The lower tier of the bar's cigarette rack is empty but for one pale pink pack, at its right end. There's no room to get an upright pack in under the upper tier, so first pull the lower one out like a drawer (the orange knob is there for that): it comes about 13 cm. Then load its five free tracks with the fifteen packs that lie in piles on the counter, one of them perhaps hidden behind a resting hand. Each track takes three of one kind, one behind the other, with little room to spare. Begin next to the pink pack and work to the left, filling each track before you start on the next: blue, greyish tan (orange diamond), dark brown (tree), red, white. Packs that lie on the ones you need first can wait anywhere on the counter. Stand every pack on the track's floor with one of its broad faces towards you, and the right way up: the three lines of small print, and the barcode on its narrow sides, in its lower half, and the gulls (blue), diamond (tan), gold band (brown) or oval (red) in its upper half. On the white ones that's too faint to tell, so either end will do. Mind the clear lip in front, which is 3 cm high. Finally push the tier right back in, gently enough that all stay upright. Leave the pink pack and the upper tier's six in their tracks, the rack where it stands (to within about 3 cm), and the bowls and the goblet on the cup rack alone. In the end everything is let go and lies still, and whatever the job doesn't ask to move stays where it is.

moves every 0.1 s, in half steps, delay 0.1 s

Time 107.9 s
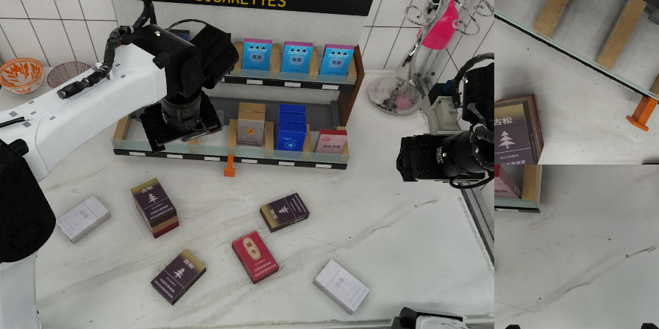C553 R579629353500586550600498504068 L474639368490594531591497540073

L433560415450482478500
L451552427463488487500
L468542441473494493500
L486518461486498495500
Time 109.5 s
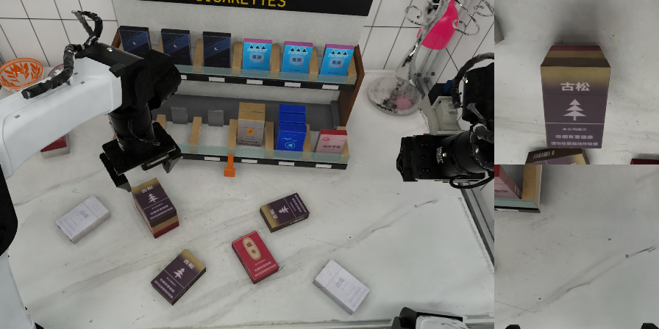C553 R579629353500586550600498504068 L459650353500600498584501554073

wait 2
L504504508503500499510
L507508515507502497510
L509526523508502496506
L510542528511502495500
L507562525508502496500
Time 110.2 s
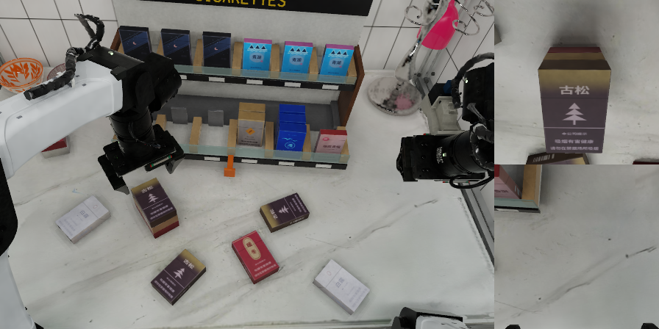C553 R579629353500586550600498504068 L459652353501600498585500553083

L502578521507500497500
L500576514503500499500
L498570511500500500500
L501552513
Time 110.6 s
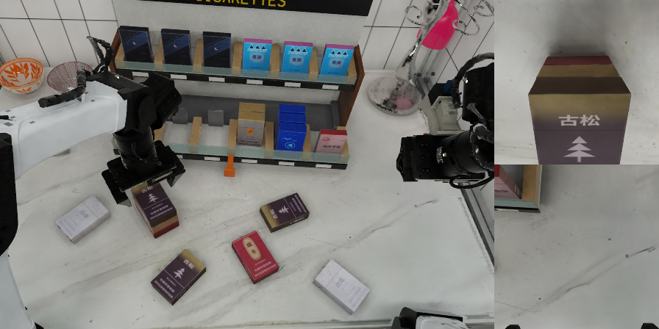C553 R579629353500586550600498504068 L458662352500600498585501552083

L500540510500498500500
L501528513
L501520513
L500518510
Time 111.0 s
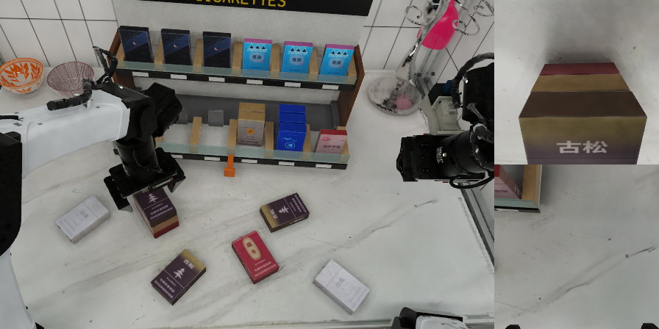C553 R579629353500586550600498504068 L458666352501600498585501552083

L499518509
L500518507
L500518507
L498514506
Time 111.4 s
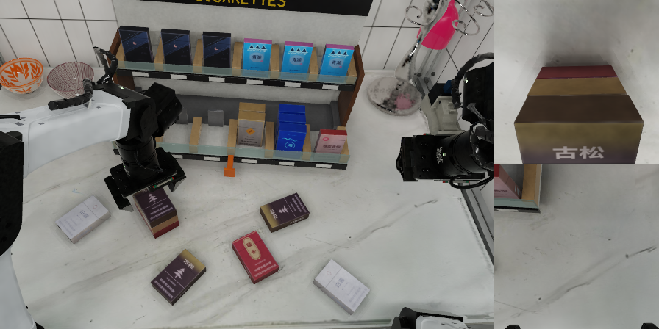C553 R579629353500586550600498504068 L458666352501600498585500552083

L499508504
hold
hold
hold
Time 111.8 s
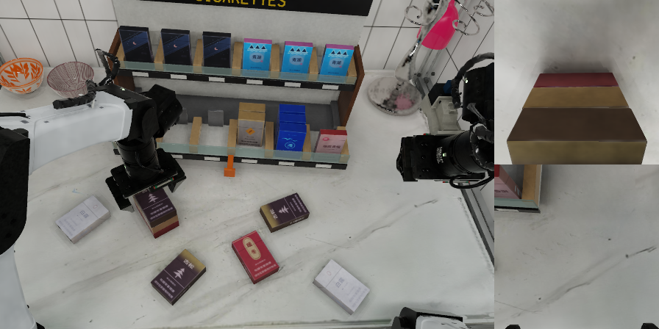C553 R579629353500586550600498504068 L458668353500600498585501553083

hold
L500500500500500500460
L500500500500500500460
L500500500500500500476
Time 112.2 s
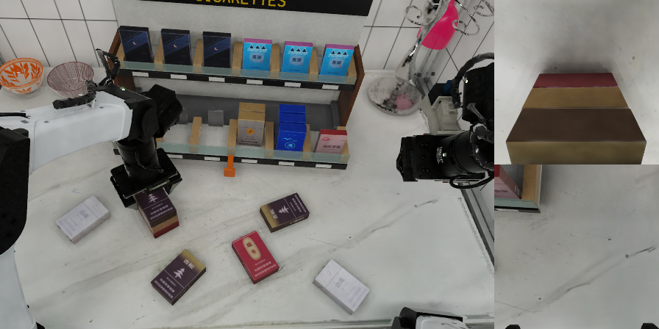C553 R579629353500586550600498504068 L458668353500600498585501553058

L500500500500500500490
L500500500500500500492
L500500500500500500492
L500500500500500500492
L497498493497500501490
L495494489495500504490
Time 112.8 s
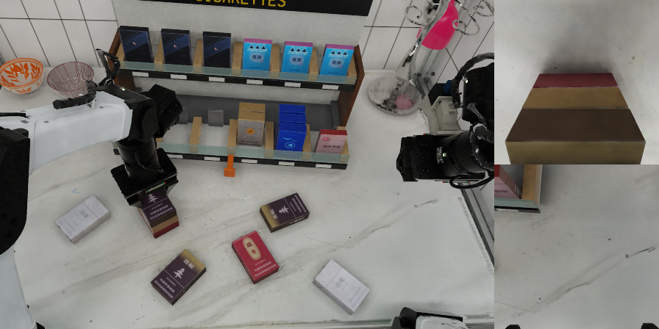C553 R579629353500586550600498504068 L458668353500600498585501553049

L493480483495504504490
L490464479498506503490
L487450459503516502490
L483434444510526500490
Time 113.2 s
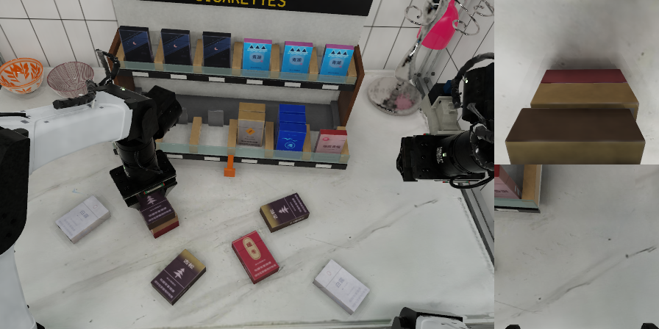C553 R579629353500586550600498504068 L458668352500600496585502553049

L470446414514534497490
L462466393515540496490
L455510389512538496490
L458538403515534496490
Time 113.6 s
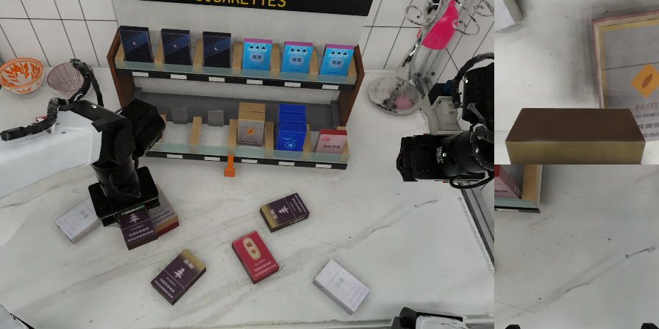C553 R579629353500586550600498504068 L451663336500600499591500540049

L469558432513524495490
L479564454512518496490
L489554480509512497490
L497544491507510497490
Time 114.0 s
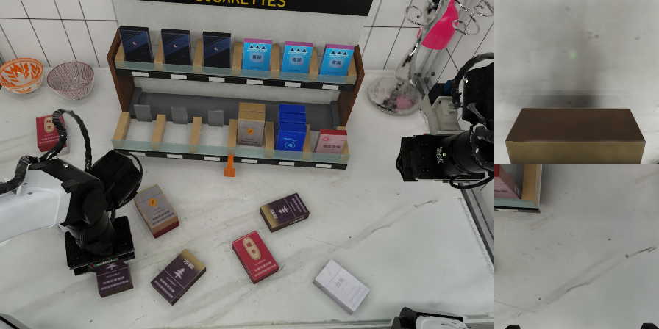C553 R579629353500586550600498504068 L442674320499600497595502531049

L503524502507506497490
L504514505506506499490
L504504505503504499490
L504500505
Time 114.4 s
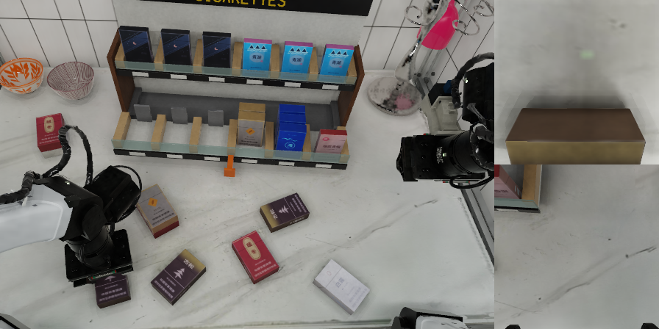C553 R579629353500586550600498504068 L441679319499600497596502529049

L504498505
L504496505503504499490
L504496505506504499490
L504496505506504499490
L504496505504504498490
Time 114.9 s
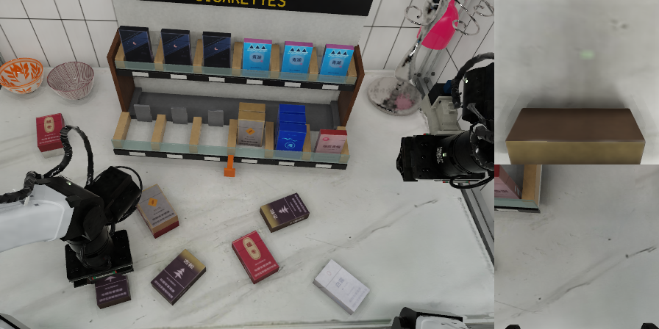C553 R579629353500586550600498504068 L441679319499600497596502529049

L502496504
L502496501
hold
hold
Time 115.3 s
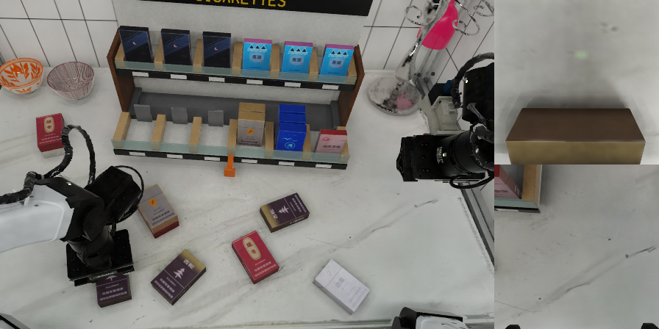C553 R579629353500586550600498504068 L442679319499600499596501528049

hold
hold
hold
L500500500499500502535
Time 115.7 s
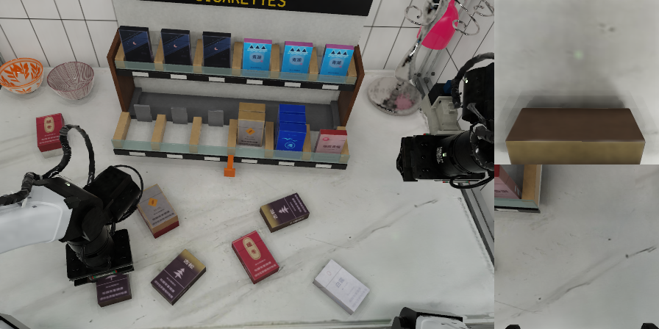C553 R579629353500586550600498504068 L442679319500600499596501528049

L500500500499500502535
L500500500500500500523
hold
hold
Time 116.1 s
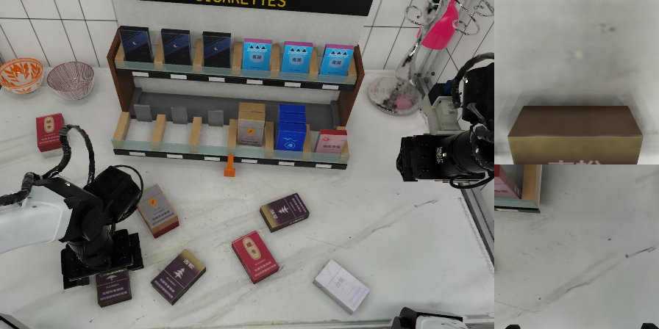C553 R579629353500586550600498504068 L442679319500600499596501528083

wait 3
L496496492496500502500
L491492484492500504500
L491474482489510505500
L493454485491518503500
L505436506496540499500
L514428519496556495500
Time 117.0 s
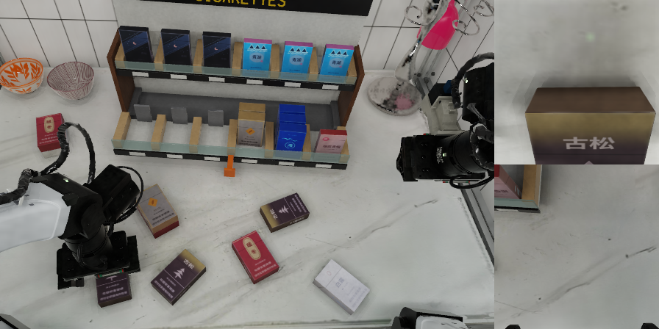C553 R579629353500586550600498504068 L441676318498600496597503522083

L516440523492574497500
L517454521488584499500
L515470517482592502500
L515478517481596504500
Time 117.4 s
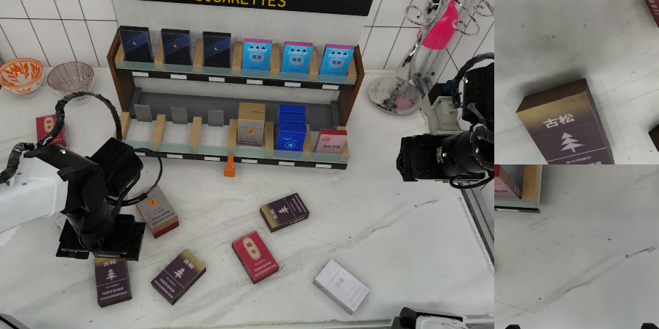C553 R579629353500586550600498504068 L443666324498600497599502489083

L518478520481598504500
L517478521482598505500
L517478524483598507500
L515478525486600510500
